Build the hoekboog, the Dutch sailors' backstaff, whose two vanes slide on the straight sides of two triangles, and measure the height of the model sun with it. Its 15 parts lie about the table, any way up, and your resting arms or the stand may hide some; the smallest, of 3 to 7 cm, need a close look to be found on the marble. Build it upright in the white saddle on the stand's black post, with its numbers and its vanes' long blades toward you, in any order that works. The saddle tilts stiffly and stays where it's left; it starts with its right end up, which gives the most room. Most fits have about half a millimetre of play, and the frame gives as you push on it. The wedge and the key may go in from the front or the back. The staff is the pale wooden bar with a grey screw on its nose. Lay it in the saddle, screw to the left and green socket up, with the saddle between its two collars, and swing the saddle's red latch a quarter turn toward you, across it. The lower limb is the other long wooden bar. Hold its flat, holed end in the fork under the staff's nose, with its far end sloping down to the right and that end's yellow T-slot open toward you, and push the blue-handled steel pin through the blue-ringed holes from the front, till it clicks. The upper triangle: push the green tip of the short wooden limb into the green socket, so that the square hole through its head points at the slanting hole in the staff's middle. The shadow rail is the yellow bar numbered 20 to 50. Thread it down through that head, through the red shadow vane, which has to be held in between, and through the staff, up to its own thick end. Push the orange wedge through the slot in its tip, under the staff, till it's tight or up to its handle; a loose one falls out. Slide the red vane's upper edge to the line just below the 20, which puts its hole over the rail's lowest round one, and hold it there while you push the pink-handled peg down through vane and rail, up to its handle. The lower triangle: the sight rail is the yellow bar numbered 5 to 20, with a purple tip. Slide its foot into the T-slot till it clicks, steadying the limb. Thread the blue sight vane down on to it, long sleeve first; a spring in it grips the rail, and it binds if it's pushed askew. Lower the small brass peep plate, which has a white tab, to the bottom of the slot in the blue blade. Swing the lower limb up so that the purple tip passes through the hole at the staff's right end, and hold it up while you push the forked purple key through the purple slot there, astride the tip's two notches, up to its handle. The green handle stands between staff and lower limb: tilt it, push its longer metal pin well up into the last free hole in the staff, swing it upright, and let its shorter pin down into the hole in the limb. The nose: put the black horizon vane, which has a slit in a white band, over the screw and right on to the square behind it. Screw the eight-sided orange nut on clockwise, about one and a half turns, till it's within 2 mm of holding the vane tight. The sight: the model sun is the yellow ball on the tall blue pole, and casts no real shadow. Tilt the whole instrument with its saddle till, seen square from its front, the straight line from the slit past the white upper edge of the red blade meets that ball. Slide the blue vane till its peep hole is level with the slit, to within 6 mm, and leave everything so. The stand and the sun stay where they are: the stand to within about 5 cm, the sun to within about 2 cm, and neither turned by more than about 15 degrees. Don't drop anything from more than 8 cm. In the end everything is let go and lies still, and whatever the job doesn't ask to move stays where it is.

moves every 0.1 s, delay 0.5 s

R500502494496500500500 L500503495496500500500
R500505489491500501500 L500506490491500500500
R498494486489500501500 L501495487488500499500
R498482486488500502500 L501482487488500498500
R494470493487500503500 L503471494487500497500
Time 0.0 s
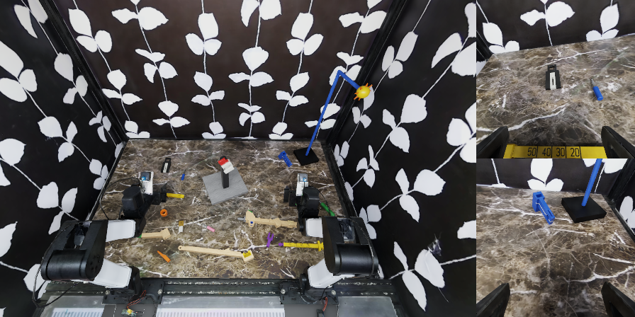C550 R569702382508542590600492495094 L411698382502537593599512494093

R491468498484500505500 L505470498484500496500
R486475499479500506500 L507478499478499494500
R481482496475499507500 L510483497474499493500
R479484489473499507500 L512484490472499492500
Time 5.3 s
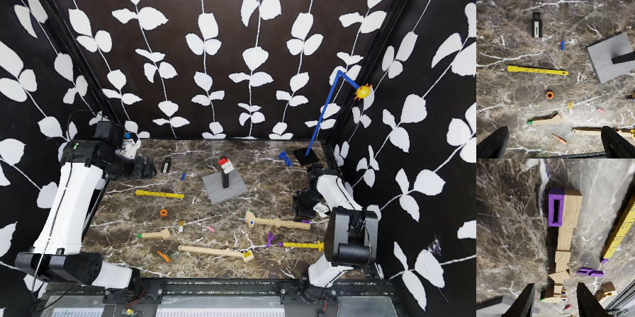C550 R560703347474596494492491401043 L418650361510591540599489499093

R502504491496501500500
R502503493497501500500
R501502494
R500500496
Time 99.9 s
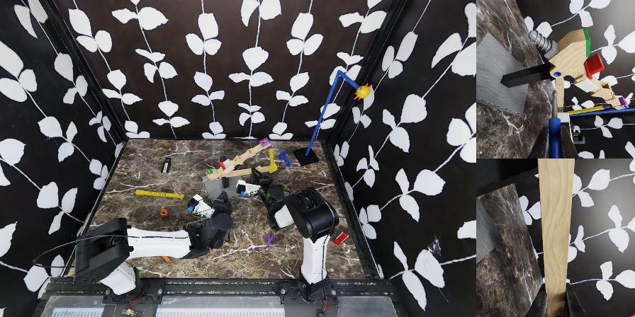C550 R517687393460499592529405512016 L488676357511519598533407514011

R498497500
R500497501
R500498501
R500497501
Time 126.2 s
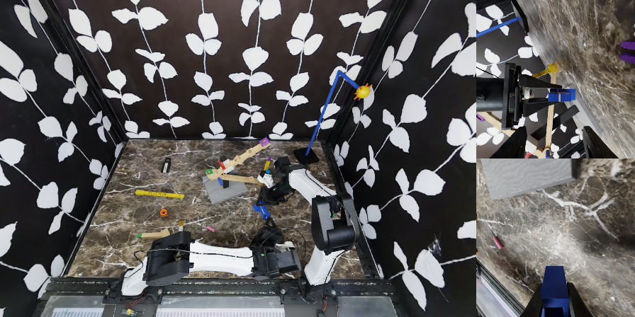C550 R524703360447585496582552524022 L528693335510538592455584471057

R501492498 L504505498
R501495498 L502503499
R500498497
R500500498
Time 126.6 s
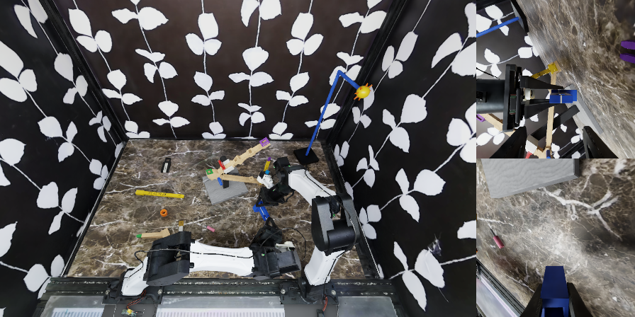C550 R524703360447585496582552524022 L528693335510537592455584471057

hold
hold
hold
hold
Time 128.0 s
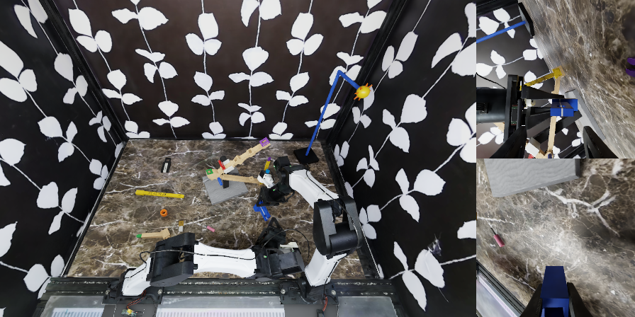C550 R524701359449586498583550525022 L532693335513534593457587474057

L499514509498501502500
L497515510498501503500
L496514510497501503500
L496513510497501502500
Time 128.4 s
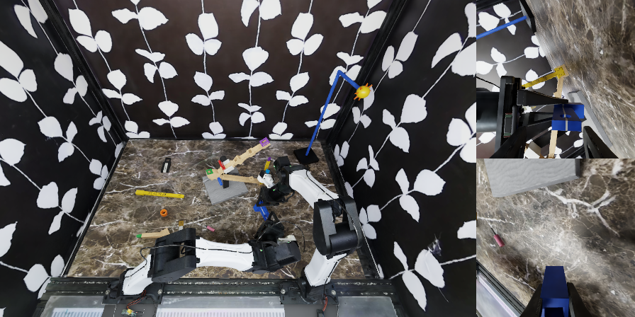C550 R524701359449586498583550525022 L532694342512532594458587476057

L497512507497501502500
L498512505498501502500
L499511503498502502500
L499511503498502502500
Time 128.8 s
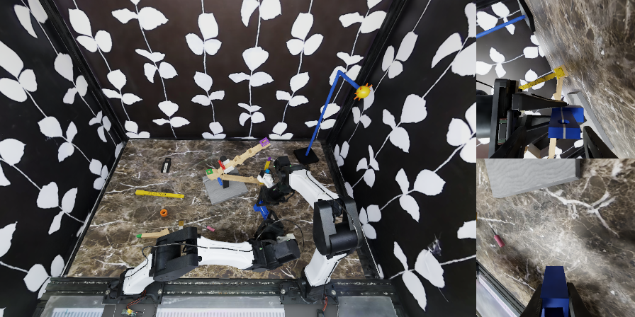C550 R524701359449586498583550525022 L531695343511531594457587476057

L499510503498502502500
L499510503498502502500
L499509503
L499506503
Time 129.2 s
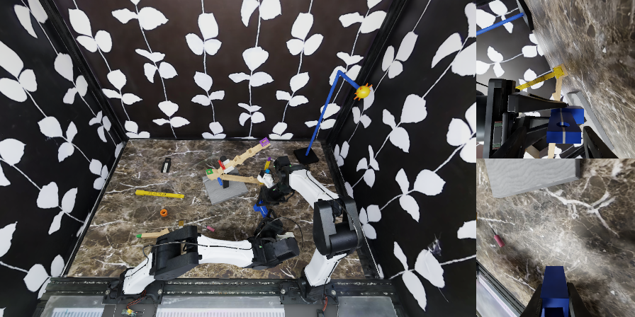C550 R524701359449586498583550525022 L531696345510532594457587475057

L500503501
hold
hold
hold
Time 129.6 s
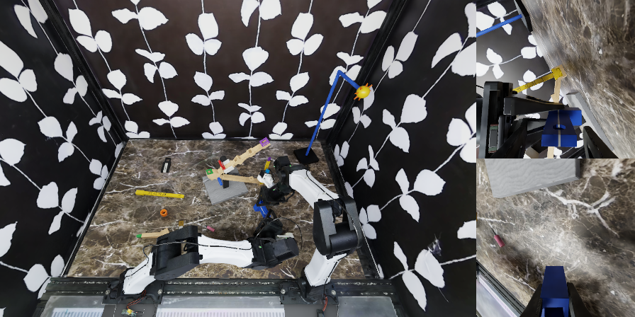C550 R524701359449586498583550525022 L531697345511533594456586475057

L499500500500500500460
L500500500500500500460
L500500500500500500462
L500500500500500500472
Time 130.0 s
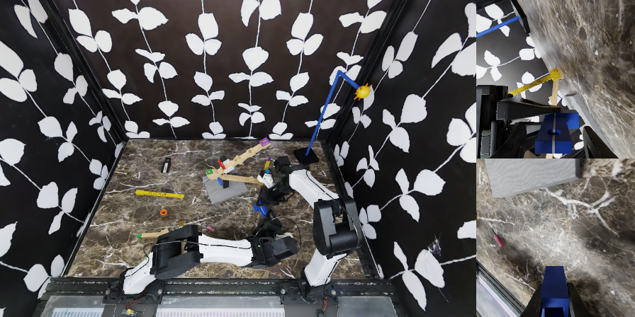C550 R524701359449586498583550525022 L531698345511534593455586475057

L500499500500500500472
L500500500500500500472
hold
hold
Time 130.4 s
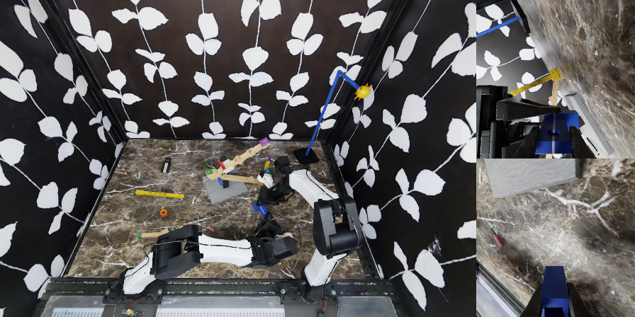C550 R524701359449586498583550525022 L531698345512534593455586475029

hold
hold
hold
hold
R500500500500500500519
R500500500500500500519
R500500500500500500516
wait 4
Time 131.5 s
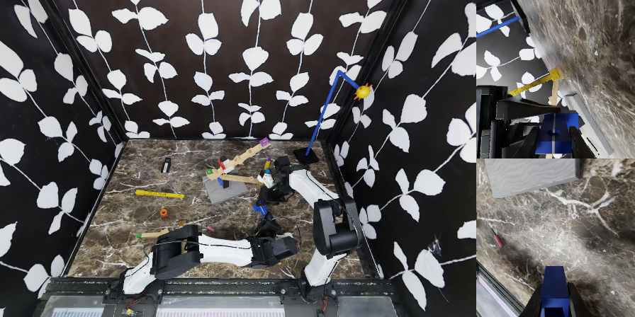C550 R524701359449586498583550525031 L531698345512534593455586475029

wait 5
R502497500
R504493500
R511482500
R518472499
R520471498
R519473495
R512483491
R506490490
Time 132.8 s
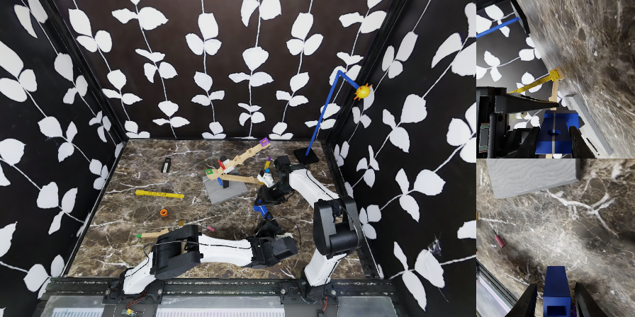C550 R524700360449586498583550525039 L531698345512534593455586475029

R503494492
R503495494
R503495496
R502495497
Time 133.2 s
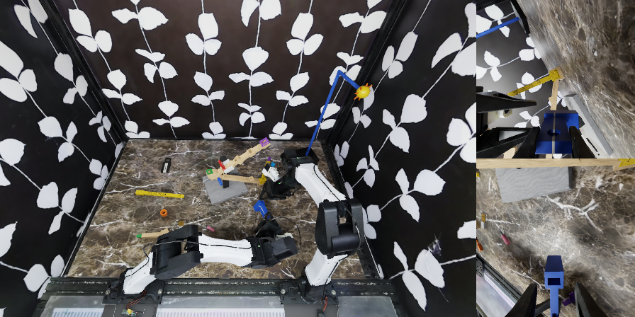C550 R529692362449586499583550524039 L531698345512534593455586475029

R502495498
R501497498
R501498499
hold
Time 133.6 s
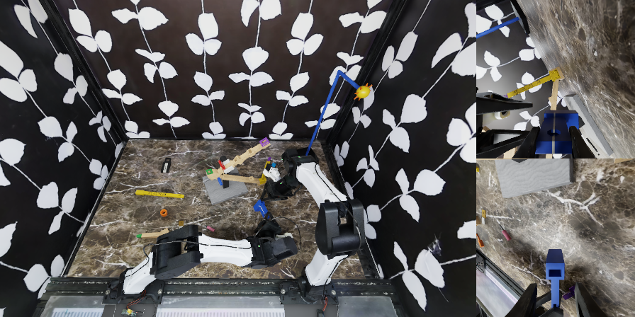C550 R530691360449586497583550524039 L531698345512534593455586475029

hold
hold
hold
R503499502502500498500
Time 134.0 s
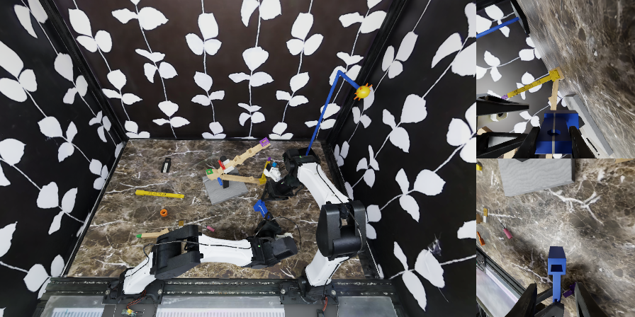C550 R530690359449586498583550525039 L531698345512534593455586475029

R506497503504499497500
R511491507508498495500
R516486511511498492500
R521481515514498490500
R523479517516498489500
R525479518516498488500
R525479518516498488500
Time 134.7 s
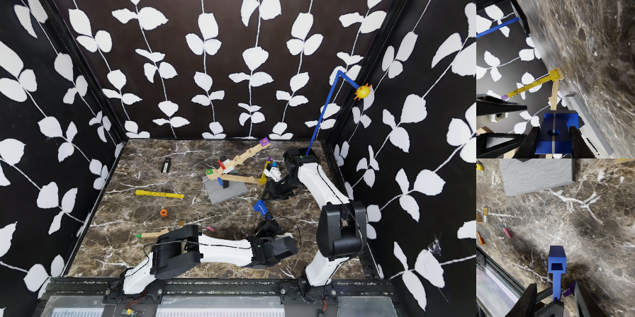C550 R530689360449586499583550526039 L531698345512534593455586475029

R524479519516499488500
R524479519516499488500
R524478520517499488500
R525477522518499488500
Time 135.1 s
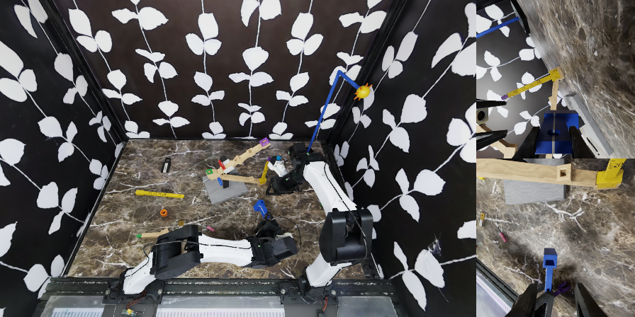C550 R535682364453588510585541534039 L531698345512534593455586475029

R525476523519499488500 L506494505501501498490
R525474525519499488500 L512488509501501496490
R524473526520499488500 L522474522503501492490
R524472527520499488500 L531460534505501488490
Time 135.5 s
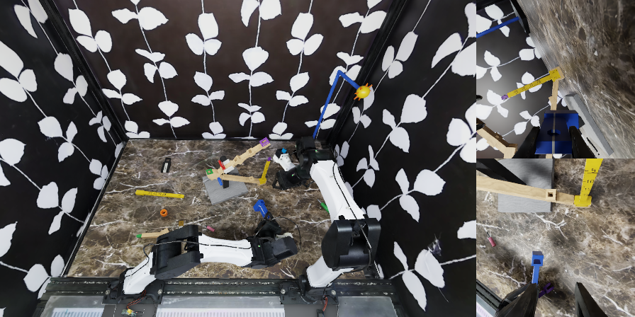C550 R541674368460589523587528541039 L531698345512534593455586475029

R524472527521499488500 L535446544507501483490
R525470528521500488500 L535438548508501481490
R525468529522500488500 L531437546509502482490
R525466530523500487500 L527439543510503484490
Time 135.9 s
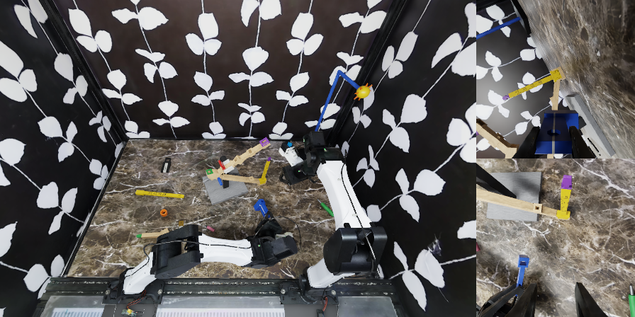C550 R547667372467587536588514546039 L532698347512533594455586476029

R527462532525499487500 L521444538510503486490
R528458533526499486500 L517446535509503487490
R530456533527500486500 L512452533508503487490
R530455532527500486500 L508456532508504488490
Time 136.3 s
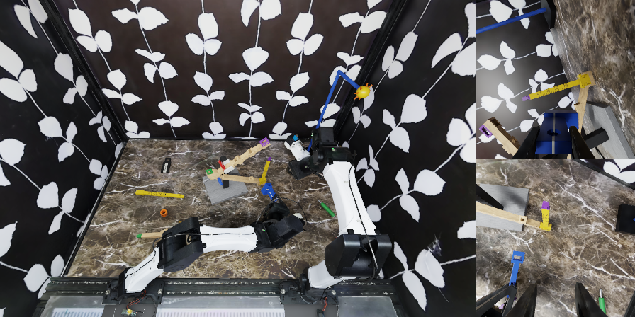C550 R553659377473583549587499549039 L539684361512524596468593481029

R526464526522501489500 L503468532506504491490
R521471520517503492500 L500478531505504493490
R513480515512503494500 L500487525503504494490
R508484512509502496500 L500490519502504495490
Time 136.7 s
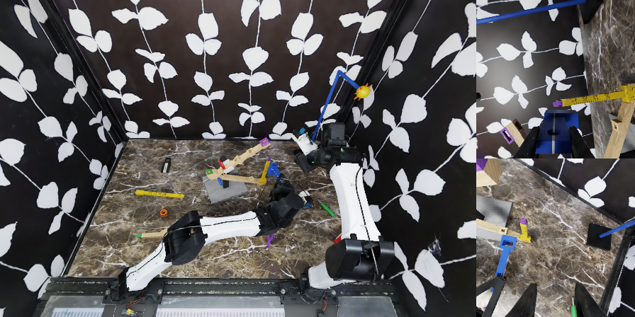C550 R560650383480574564585482549039 L543669374512514598480597489029

R507487511507502497500 L505489510502505495490
R507489510506503497500 L507488505502505495490
R506489510506503498500 L507488504502504496490
R506491510506503498500 L506488504502504496490
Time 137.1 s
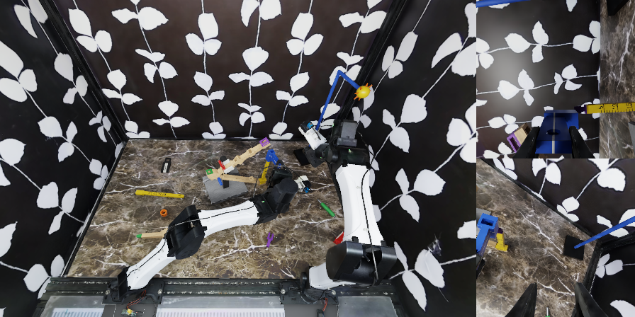C550 R567643388485565575583467545039 L541663384510508599485599493029

R505492509505503498500 L506488504502504495490
R504494506503502499500 L505488504502504495490
R502497504 L505489504502503496490
R501500502 L503491502502502497490
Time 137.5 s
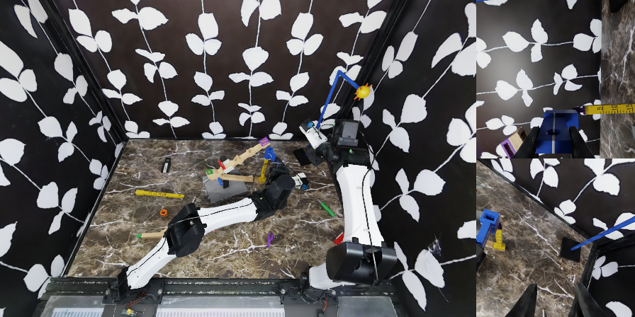C550 R567642388486563576582465545039 L540663387511508599486599493029

R500502501 L503494500
R500504500 L503499498
R500504500 L502500497
R499504500 L502500497
